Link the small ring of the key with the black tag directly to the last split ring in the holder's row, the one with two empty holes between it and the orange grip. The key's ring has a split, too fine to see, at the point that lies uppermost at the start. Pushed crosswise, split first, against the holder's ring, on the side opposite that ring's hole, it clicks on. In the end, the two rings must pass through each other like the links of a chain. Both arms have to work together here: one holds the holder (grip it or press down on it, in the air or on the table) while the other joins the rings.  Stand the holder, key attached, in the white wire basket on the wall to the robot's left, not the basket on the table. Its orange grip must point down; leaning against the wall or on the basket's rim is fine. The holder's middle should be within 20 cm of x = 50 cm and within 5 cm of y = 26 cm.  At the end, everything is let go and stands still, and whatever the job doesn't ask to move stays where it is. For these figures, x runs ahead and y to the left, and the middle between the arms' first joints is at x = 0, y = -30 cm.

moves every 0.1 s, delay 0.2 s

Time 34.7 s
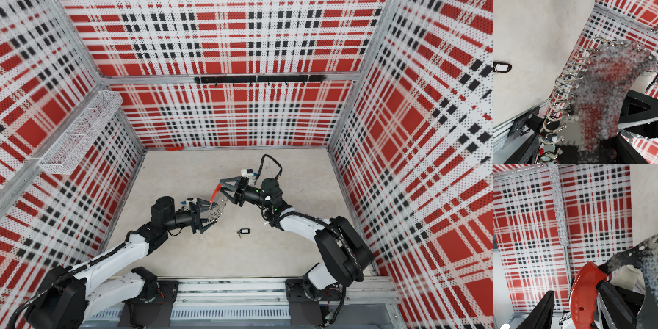C550 R478651356406494534490599488044 L469674339591525533509411545071

R513535487506496485500 L500500502504496501490
R505541492509496482500 L501497502508495502490
R501546494513496478500 L504492501514492503490
R500547496515496477500 L506490500519491503490
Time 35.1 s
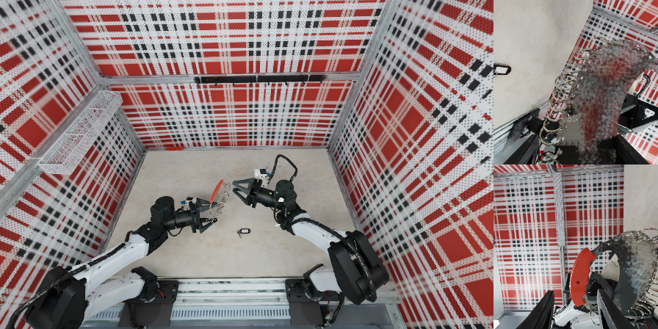C550 R485654354406499534499600499044 L469673340590525536508410542071

R499548496516495476500 L506489502522489503490
R498547497516495476500 L504490505523487503490
R498546498516494476500 L503489507524486503490
R499545499516493476500 L502486507526486503490
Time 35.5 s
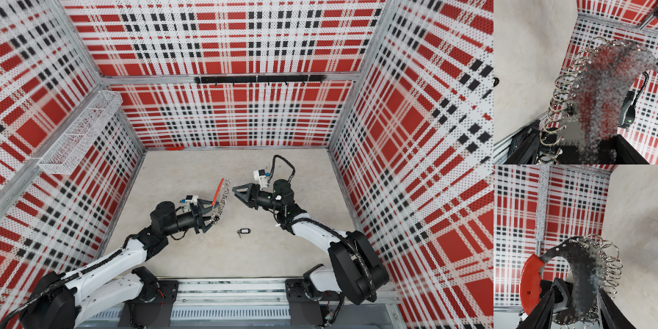C550 R486663354406512533518597517044 L472669339587520546509404525071

R499543499516492476500 L501483508527485503490
R499543497516491476500 L501481507527485502490
R500543495516490476500 L501480507527485502490
R500543492515489476500 L501481508527485502490
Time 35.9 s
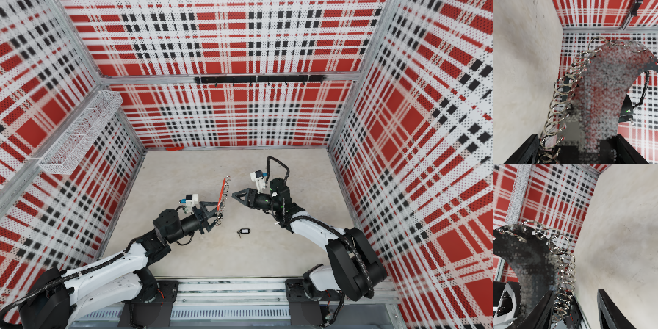C550 R486671355409525532536586536044 L475665339581511557513401502071

R501543490515487476500 L499484508524486501490
R502542489514486476500 L498485506521487501490
R503542488513485477500 L496488504515490499490
R503541486513484477500 L495491502510494498490
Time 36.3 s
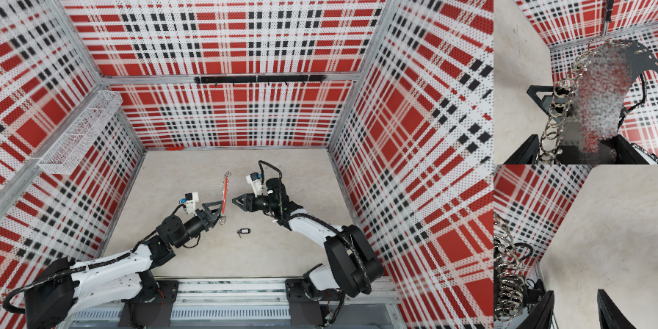C550 R487679354412537530548568555044 L477661340575500566517403481071

R504541484512482478500 L495497502506496498490
R505540483511481478500 L496501500503498499490
R506539482510481479500 L498504499
R507538480510480479500 L498505499
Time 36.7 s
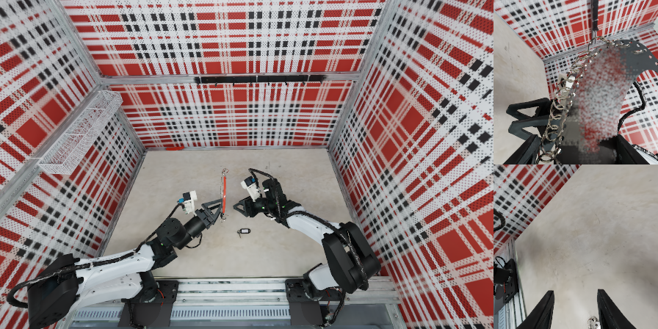C550 R488686352417549526551547572044 L477657341572494569517405474071

R508538478509479480500 L498504499
R509537477508478480500 L500502499
R510536476507477481500 L500500499
R510535474507476481500
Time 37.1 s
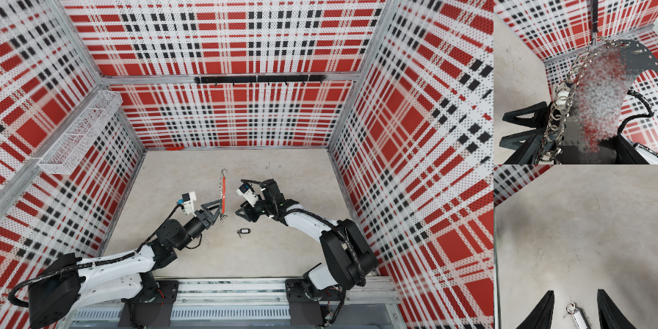C550 R490692350423560521543526586044 L476659341571494570518405473071

R511535473506475482500
R512535472505474482500 L501502499
R512534472503475484500 L501502500
R512531472502477485500
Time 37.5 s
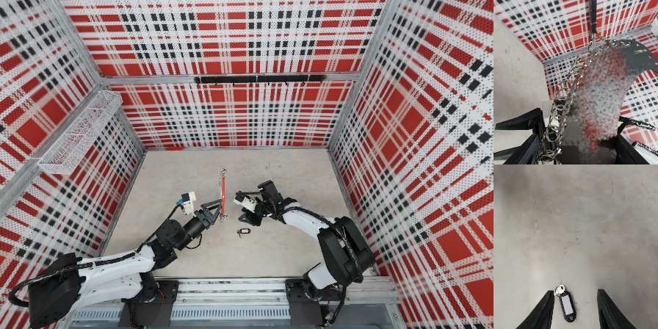C550 R492698346429569514526508596044 L476658341571493570517405473071

R511528473499480487500
R509526476497485490500
R507525479495489492500
R507525479494492494500
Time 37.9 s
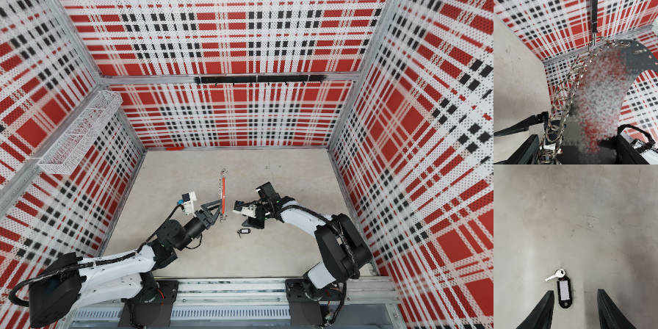C550 R494702343434575508508497600044 L476659341571493570517405473071

R506526479492493494500
R507527479492494494500
R507528478491495494500
R506525479491496495500
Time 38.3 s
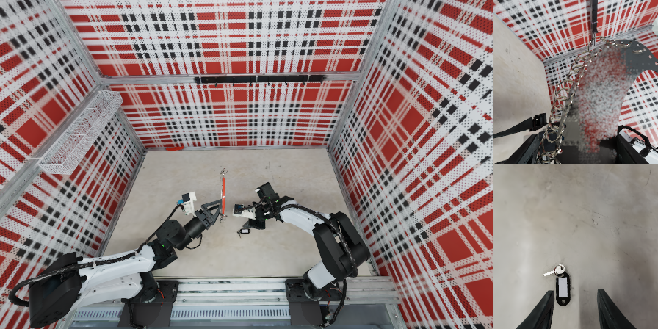C550 R495704343436577506502494600044 L476659341571493570517405473071

R506523479490497496500
R506522479490497496500
R506522479489498496500
R506521479489498496500
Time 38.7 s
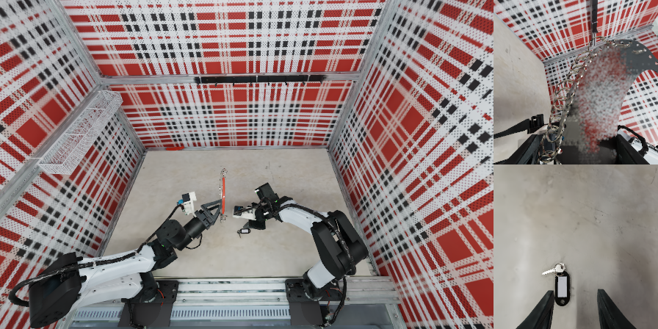C550 R495705343436577506500492600044 L476659341571493570517405473071

R506521478489499496500
R506517480490499497500
R503510485493499498500
R501503492495499500500
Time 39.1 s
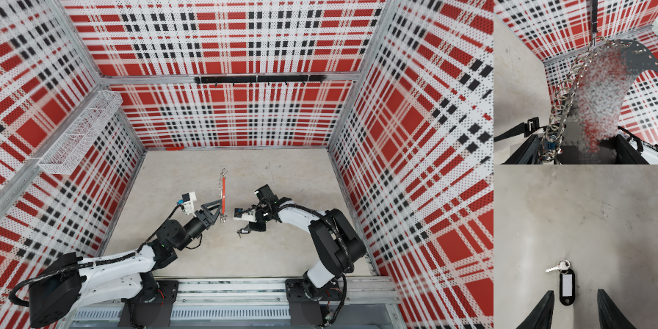C550 R496709340439579502499497600044 L476659341571493570517405473071

R499500495497499501500
R499499497
R499498499
hold
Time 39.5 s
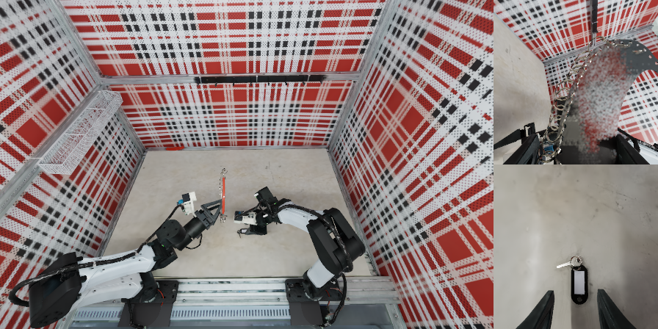C550 R496710338440580498498501600044 L476659341571493570517405473071

hold
hold
hold
hold
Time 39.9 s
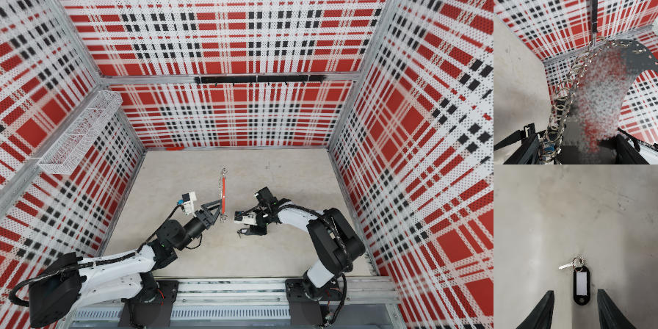C550 R496710337439579497498502600044 L476659341571493570517405473071

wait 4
R498507503
R496513504
R496514505
R497515504
R497513503
R497513502
R498512501
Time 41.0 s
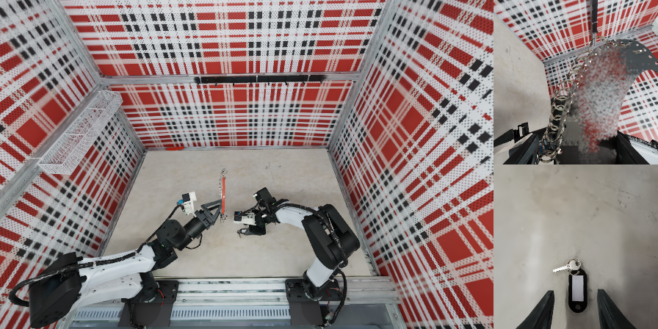C550 R495714339439579497498502600044 L476659341571493570517405473071

R498511500
R499511500
R499511499
R499510499
